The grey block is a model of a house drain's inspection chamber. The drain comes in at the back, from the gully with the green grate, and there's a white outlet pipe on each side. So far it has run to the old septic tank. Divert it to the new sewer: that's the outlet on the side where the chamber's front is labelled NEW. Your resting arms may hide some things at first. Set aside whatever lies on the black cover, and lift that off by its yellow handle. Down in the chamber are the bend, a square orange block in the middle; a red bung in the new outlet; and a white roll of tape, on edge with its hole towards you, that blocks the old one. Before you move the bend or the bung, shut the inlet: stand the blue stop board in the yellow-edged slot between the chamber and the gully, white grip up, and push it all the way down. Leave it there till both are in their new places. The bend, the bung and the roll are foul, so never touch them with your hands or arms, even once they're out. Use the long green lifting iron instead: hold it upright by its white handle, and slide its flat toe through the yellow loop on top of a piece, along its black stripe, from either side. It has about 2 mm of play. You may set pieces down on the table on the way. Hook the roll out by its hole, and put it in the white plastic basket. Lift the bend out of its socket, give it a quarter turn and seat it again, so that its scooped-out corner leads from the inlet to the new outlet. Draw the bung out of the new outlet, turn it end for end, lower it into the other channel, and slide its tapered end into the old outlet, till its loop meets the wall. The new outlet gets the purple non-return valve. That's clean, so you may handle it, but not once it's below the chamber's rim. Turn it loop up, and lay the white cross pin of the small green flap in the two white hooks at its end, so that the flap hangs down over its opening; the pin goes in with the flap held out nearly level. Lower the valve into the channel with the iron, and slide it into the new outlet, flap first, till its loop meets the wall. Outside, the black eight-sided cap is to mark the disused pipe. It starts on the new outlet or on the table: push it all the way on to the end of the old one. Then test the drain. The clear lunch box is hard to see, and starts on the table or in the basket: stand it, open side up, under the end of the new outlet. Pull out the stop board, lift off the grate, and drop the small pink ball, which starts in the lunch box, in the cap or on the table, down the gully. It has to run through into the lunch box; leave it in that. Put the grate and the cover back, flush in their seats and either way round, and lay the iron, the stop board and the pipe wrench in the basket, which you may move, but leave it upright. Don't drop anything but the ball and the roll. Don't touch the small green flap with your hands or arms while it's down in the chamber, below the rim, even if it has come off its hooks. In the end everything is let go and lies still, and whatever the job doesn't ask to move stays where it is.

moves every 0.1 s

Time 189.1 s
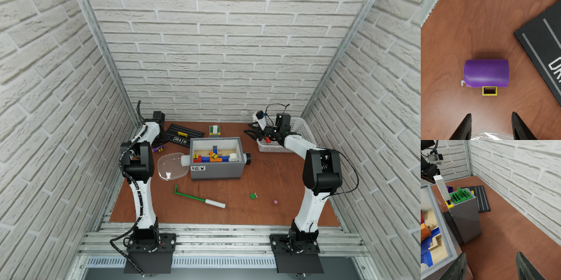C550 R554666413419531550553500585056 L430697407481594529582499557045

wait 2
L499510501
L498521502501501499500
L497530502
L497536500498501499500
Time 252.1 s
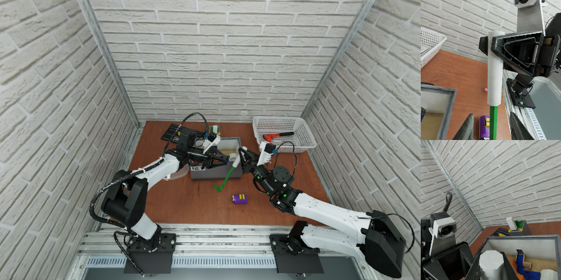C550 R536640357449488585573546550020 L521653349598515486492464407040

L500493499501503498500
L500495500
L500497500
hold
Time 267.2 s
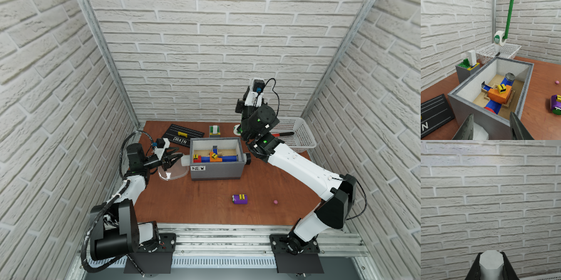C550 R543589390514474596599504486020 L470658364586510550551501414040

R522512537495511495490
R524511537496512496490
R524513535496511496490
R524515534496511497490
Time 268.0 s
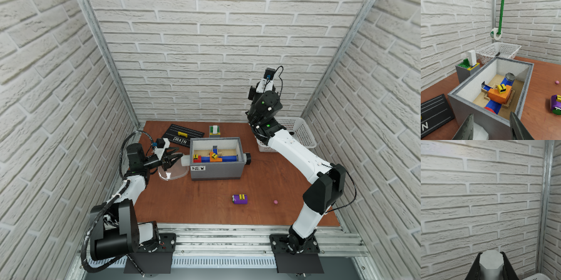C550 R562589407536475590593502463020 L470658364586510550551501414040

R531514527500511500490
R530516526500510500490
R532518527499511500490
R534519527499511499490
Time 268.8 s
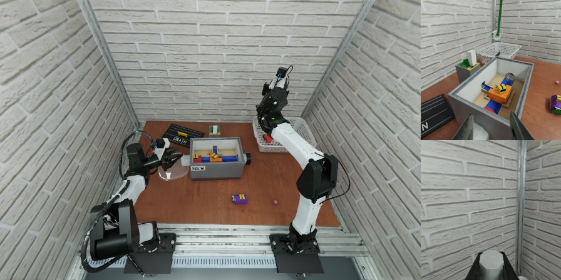C550 R584596419555475579582503443020 L470658364586510550551501414040

R537520521499510500490
R538522520499510500490
R537523519499510500490
R536523518499510499490
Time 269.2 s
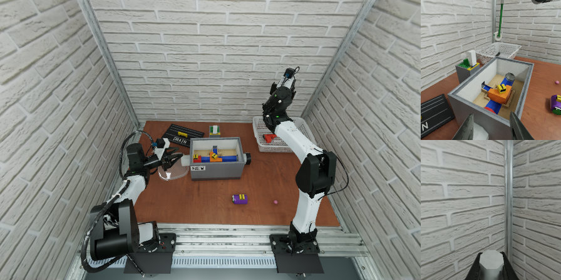C550 R597599423564475573576503435020 L470658364586510550551501414040

R538524516499510499490
R540524515499510499490
R539523514499510500490
R538522513499509500490
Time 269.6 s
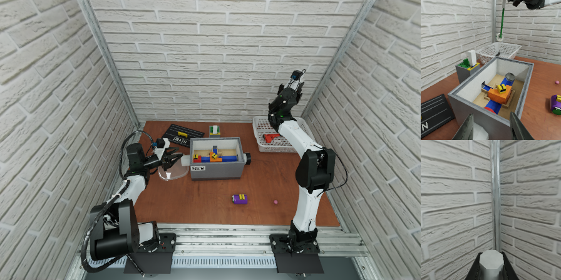C550 R609604426571474566569503427020 L470658364586510550551501414040

R539523512499509500490
R542524511499510500490
R542523510499510500490
R540523509498510500490
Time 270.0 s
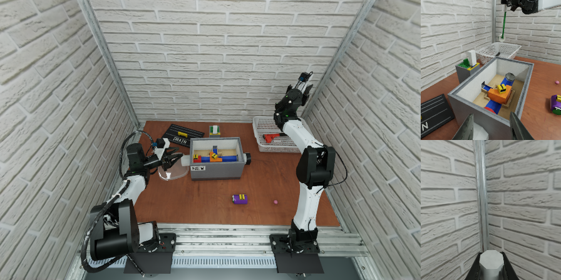C550 R622608427577474558561503421020 L470658364586510550551501414040

R540523508498509500490
R542523507499510500490
R542525506499509500490
R542527506498509500490
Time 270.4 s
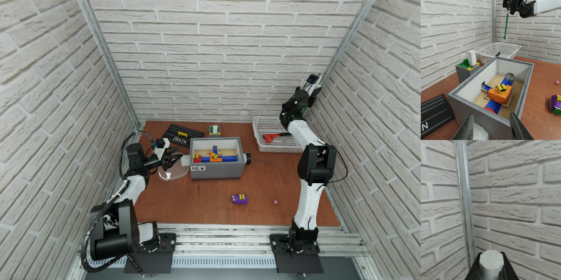C550 R635611427583474550553504415020 L470658364586510550551501414040

R534547507496507501490
R528565509495505502490
R518576511494502503490
R512584512494501504490
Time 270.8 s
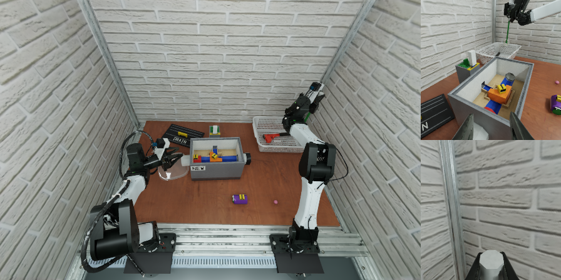C550 R642623428585477546548501412020 L470658364586510550551501414040

R508576511495500504490
R506564508497500504490
R506551505
R506543504
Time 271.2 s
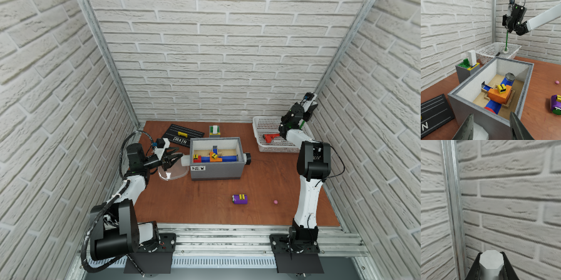C550 R643637430586480547548500413020 L470658364586510550551501414040

R506536503
R506531503
R506528502497500501490
R505526502497500501490
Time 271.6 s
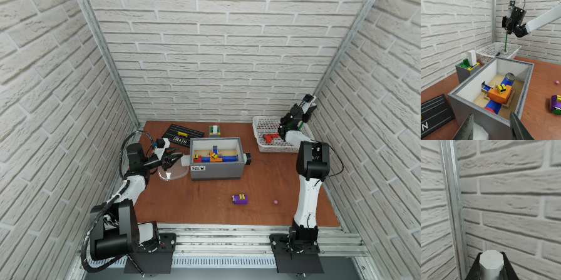C550 R643639430586479547549502413020 L470658364586510550551501414040

R505527502496500501490
R506526502497500501490
R505523503497500501490
R503517503
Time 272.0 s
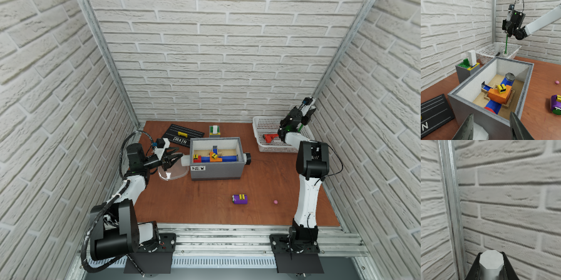C550 R644645430586481547548500412020 L470658364586510550551501414040

R500507502
hold
R498498501
R499499501
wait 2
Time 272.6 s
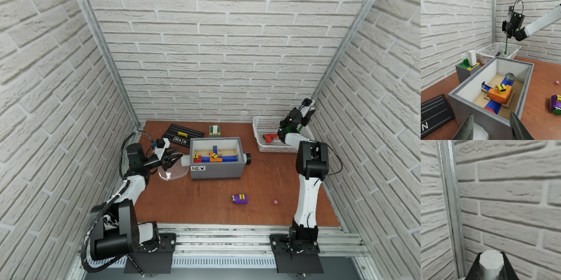C550 R644646430586482547548500412020 L470658364586510550551501414040

hold
R490486494502499499490 L495495506499500501500
R480473487504499499490 L490490512498499502500
R475473482504500499490 L484485519498499504500
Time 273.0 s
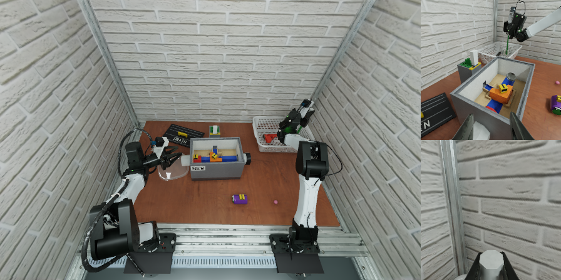C550 R642647429586482549549499413020 L468656366585511551551500414040

R471470479504500500490 L482485522498500505500
R473470478505501500490 L480489520496500505500
R479471477504503500490 L480493516494501505500
R491452481503504500490 L479492513494501504500
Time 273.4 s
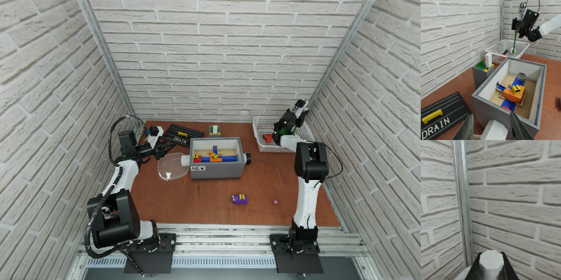C550 R633644426584481551552500414020 L460650373583517553553503415040

R500434485502504500490 L479491511494501504500
R505415486502504500490 L479491507494501504500
R505402486503503500490 L479491505494501504500
R493412484501500500490 L479489501494501503500
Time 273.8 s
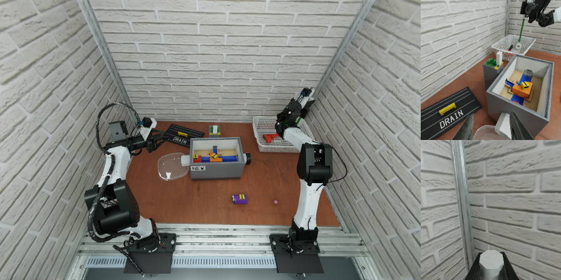C550 R633624425584479550551504414020 L452644378581523554555504417040

R483430483498498500490 L479489499494501502500
R473462483493497499490 L480487495493502502500
R466484485491495499490 L481486493493502501500
R461490482493494499490 L484486489493503500500
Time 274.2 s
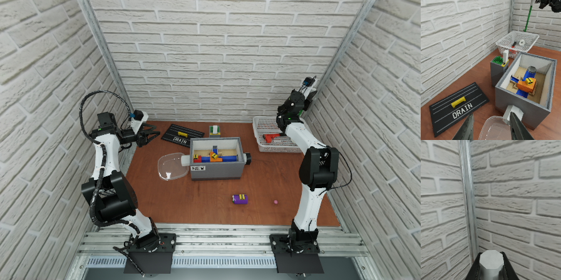C550 R624613422581480555556502417020 L444638379579528555556505417040

R461489477496495500490 L486487486493503499500
R463482475499495500490 L491493487494503498500
R465477473500495500490 L495498488495502498500
R466477472500495500490 L500502491496502497500
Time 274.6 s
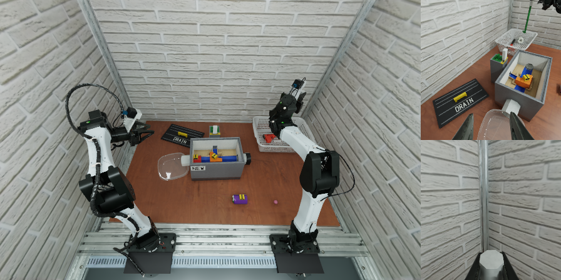C550 R610612418575481563564499423020 L440635376579531553555503417040

R466479472499495500490 L501502495497502497500
R466483474498494499490 L501501498498502498500
R466486476496494499490 L500501500498501498500
R467487477496494498490 L500500500498501497500
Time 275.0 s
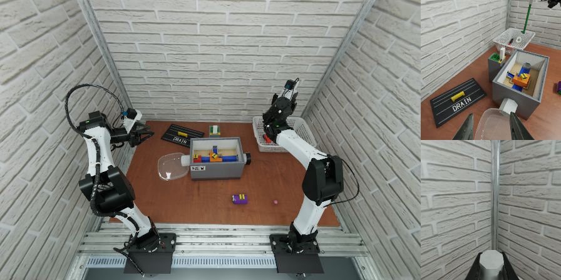C550 R597609413568481570572499430020 L440635375579532552554502416040

R468487478496494498490 L500500501498501497500
R467486477497494498490
R467485476497494499490
R468485476498494499490 L501498499
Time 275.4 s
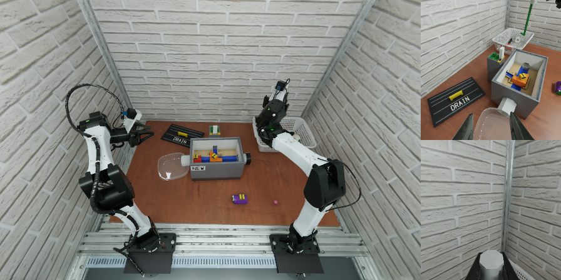C550 R584607409560481578579497438020 L440635376580532551554500416040

R471485477498494499490 L501497499
R471479477499494499490 L500498500
R469474476500494500490
R469474476500494500490
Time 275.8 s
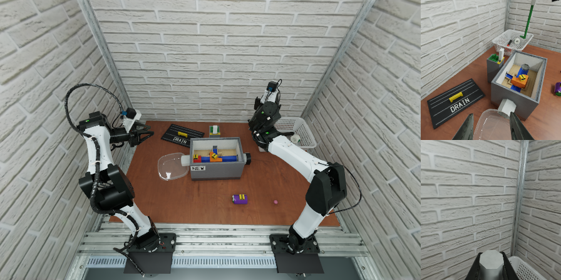C550 R571604404552481584585497447020 L440635376581530551553500415040

R471473476501494500490
R470478480500494500490
R467483484499494499490
R464484484499494499490
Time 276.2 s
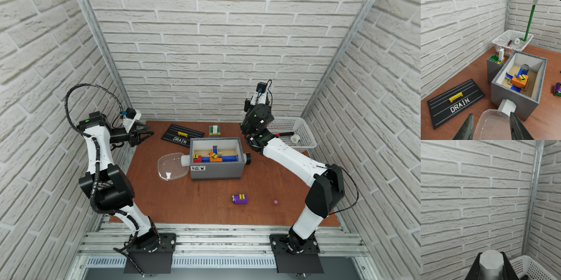C550 R558601400542481589590497456020 L440635376581530551553500415040

R463485485498494498490
R464488486498494498490
R465491488497494497490
R463494488497494497490
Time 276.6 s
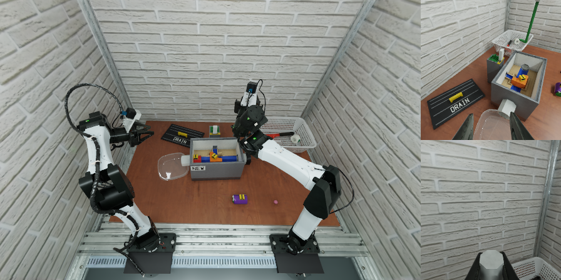C550 R545598396533480592594497466020 L440635376581530551553500415040

R460494487497494497490
R461494487498494497490
R463495487498495497490
R463496486498495497490
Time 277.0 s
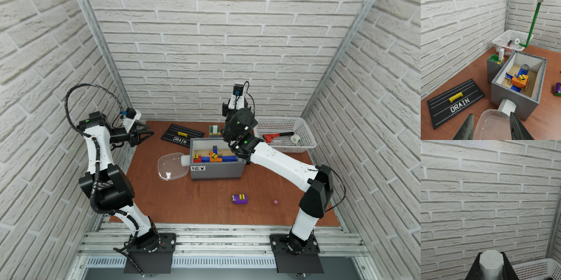C550 R531597391524480595597496475020 L440635376581530551553500415040

R460495485498495498490
R461496485498495498490
R464497486498495497490
R461501484498494497490
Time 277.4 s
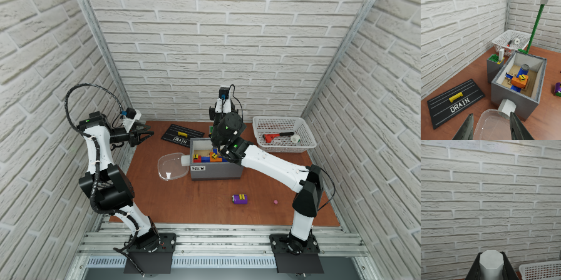C550 R517597387515480597599496484020 L440635376581530551553500415040

R454502481498493497490
R443505475498492498490
R437507472499491498490
R443509472499492498490
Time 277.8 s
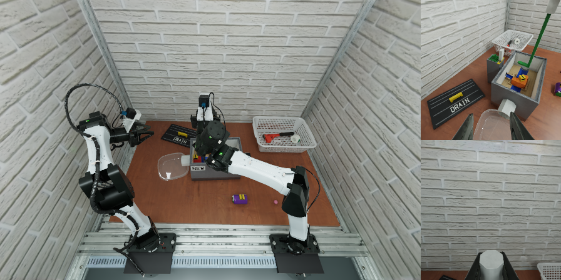C550 R497600379502480598600495497020 L440635376581530551553500415040

R452509474500493499490
R464508480500496500490
R471506483500497500490
R481505490
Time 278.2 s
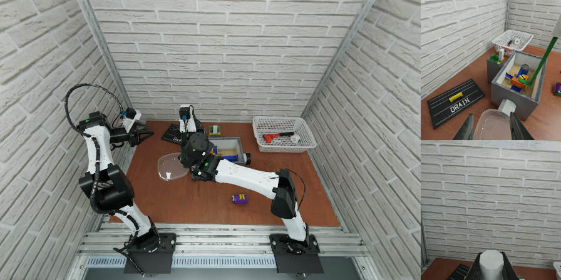C550 R483606372493481598600493505020 L440635376581530551553500415040

R489506494499501498490
R496501498
R501497499
R503494498
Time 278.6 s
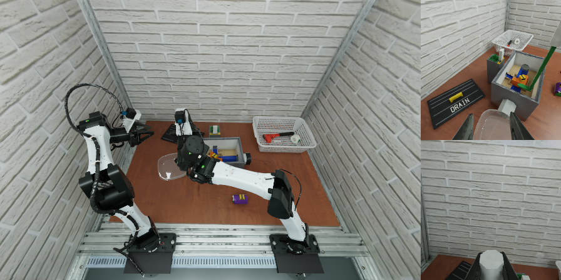C550 R480608372492482598599492506020 L440635376581530551553500415040

R503493498
R503493498
R503493498
R502495498
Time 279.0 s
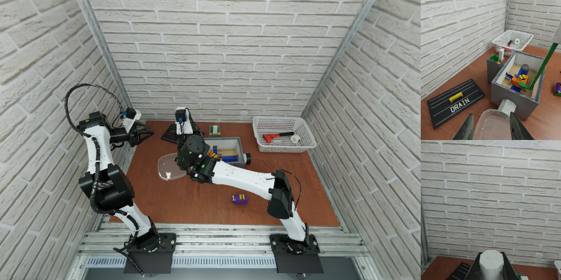C550 R481606371494481598600493505020 L440635376581530551553500415040

hold
R499502499
R499503500
R499502500
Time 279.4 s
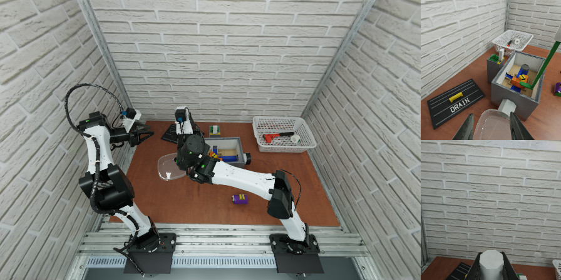C550 R481606371495481598600493504020 L440635376581530551553500415040

R499502501
R499502501
hold
hold
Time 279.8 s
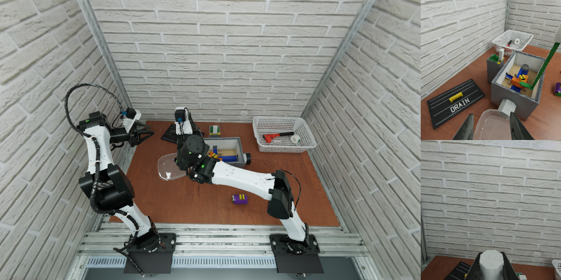C550 R481606371495482598600492504020 L440635376581530551553500415040

hold
hold
R499500499500499501490
R498500498
R498500498
R498500498
R498500498
R499500498
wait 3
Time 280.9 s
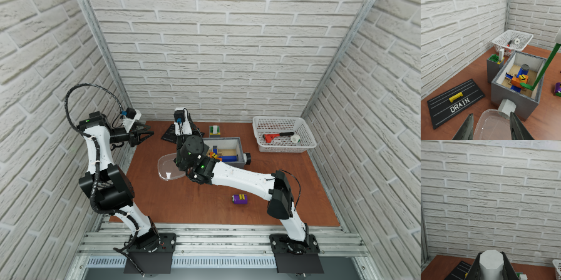C550 R481607370494482598600492504020 L440635376581530551553500415040

hold
R505500497501498502490
R509500494502497503490
R510512492502496504490
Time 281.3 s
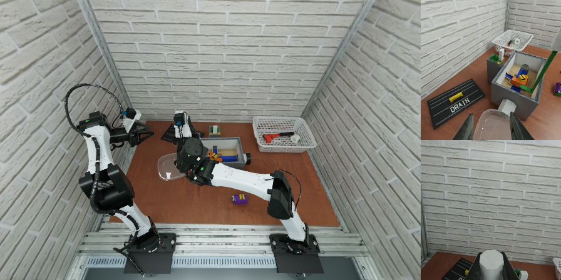C550 R480612371493483598599489505020 L440635376581530551553500415040

R513513489502495506490
R516505489503496509490
R517498489504497511490
R509499493504497509490
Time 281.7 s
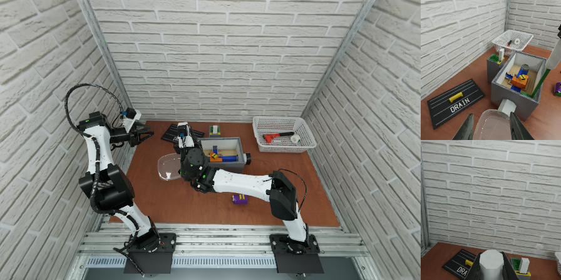C550 R481623369491485598599489508020 L440635376581530551553500415040

R501504497503498506490
R498503498502498504490
R495506499501498502490
R494511500
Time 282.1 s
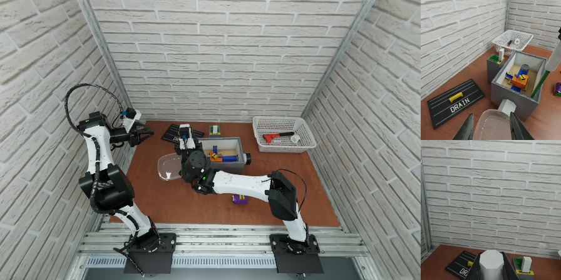C550 R481624368491483598599492508020 L440635376581530551553500415040

R493514501500498499490
R494510500
R496506500
R498503499
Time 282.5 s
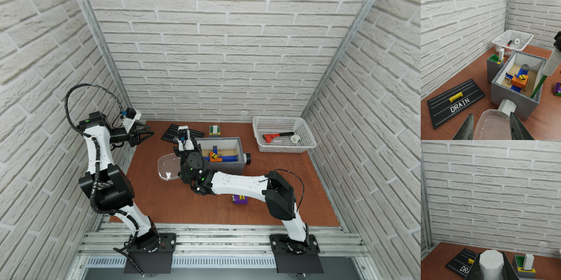C550 R480626369490484598599491509020 L440635376581530551553500415040

R498502499
R498503499
R498502499
R499503500
R499503500
R501500504500500500490
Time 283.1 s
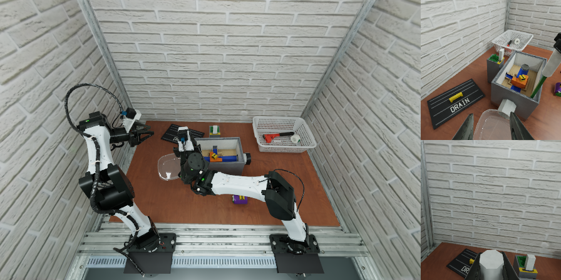C550 R480627368489483598599491510020 L440635376581530551553500415040

R503496507501502501490
R502498507
R501500506
R501497505
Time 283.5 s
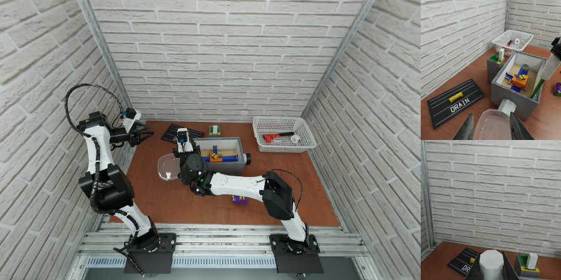C550 R479629369489483598599491510020 L440635376581530551553500415040

R503493505
R504490504
R504490504
R504490504
R504490504
R504490504
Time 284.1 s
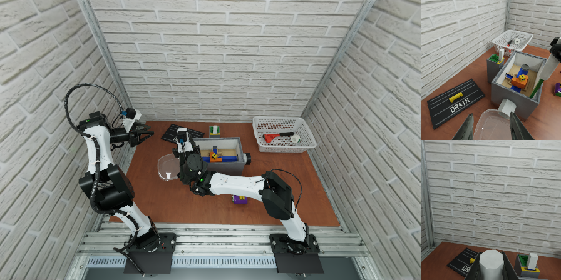C550 R479628369489483598599492510020 L440635376581530551553500415040

R504493503
R502497501
hold
hold
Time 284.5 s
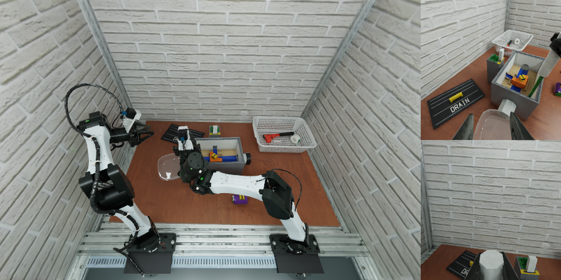C550 R479627370490482598599492509020 L440635376581530551553500415040

hold
R501500495499499499490
R502499491499498498490
R504500493
R506500497499500498490
R506497497
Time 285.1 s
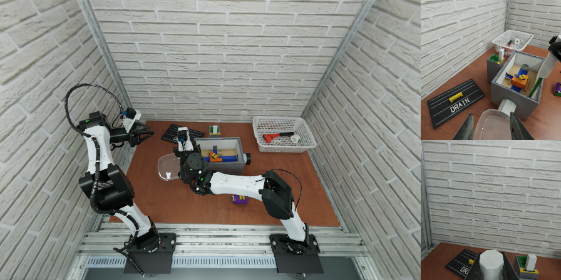C550 R479628370490483598599491509020 L440635376581530551553500415040

R506494497
R506494497
R506494496
R506494497
R505494497
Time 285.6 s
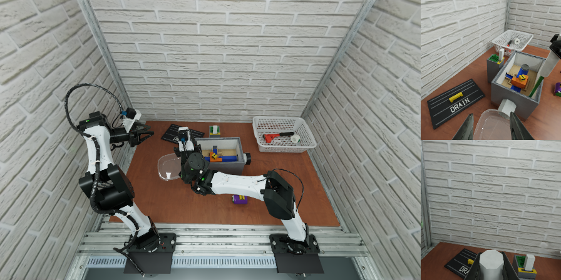C550 R480627370490483598599491509020 L440635376581530551553500415040

R503496498
hold
R499504502
R499505505499501500490
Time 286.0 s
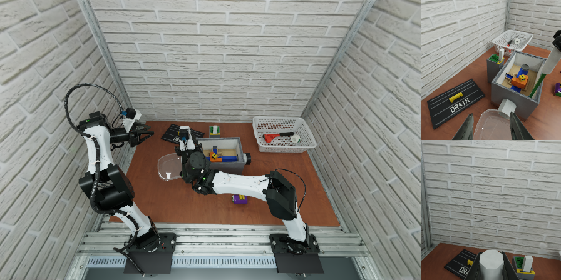C550 R481626369490483598599490509020 L440635376581530551553500415040

R500503505
R499502504
R499502503
R499501503
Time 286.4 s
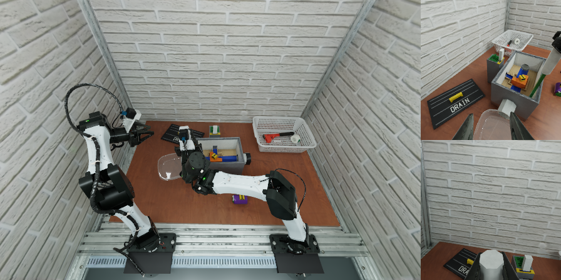C550 R481627369489484598599490509020 L440635376581530551553500415040

R499501503
R499501503
R499501502
R499500502
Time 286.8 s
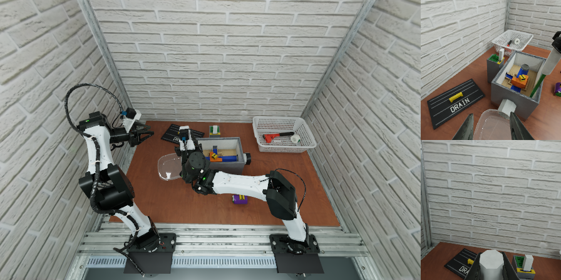C550 R481627369489484598599491509020 L440635376581530551553500415040

R499500502
R499501502
R499503502
R498505502
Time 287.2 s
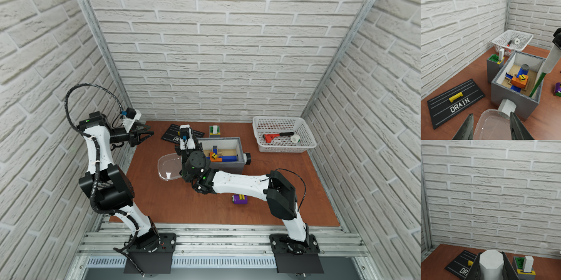C550 R481625370490483598599492509020 L440635376581530551553500415040

R498505501
R498505501
R499503500
hold
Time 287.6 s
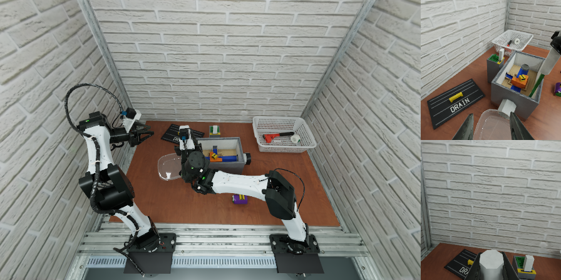C550 R481627370490483598599491508020 L440635376581530551553500415040

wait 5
R499501498
R498500497
R498500497
R498500498
R499499498
R499499498
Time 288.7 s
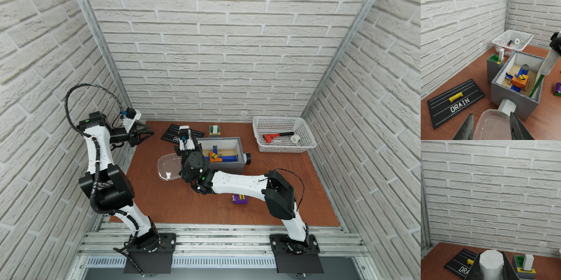C550 R481627370491484598599492508020 L440635376581530551553500415040

R499498499
R499498499
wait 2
R500499501
R500499504
R500500504
R500500504
R499501502
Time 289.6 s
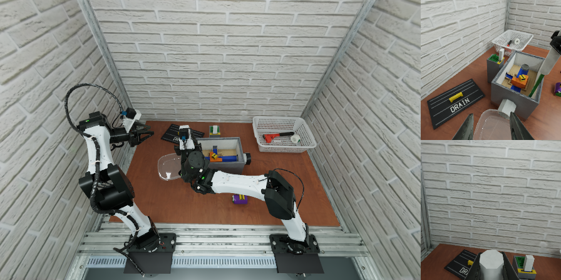C550 R481626370491483598599492508020 L440635376581530551553500415040

R499501502
R499501502
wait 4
R499501504501500499490
R499501505
R500501507501501500490
R501500508
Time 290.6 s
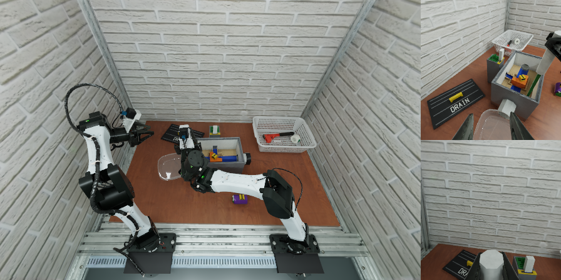C550 R481627372492483598599492507020 L440635376581530551553500415040

R501498509501502501490
R501498511501502501490
R501500511501502501490
R502501511501503501490
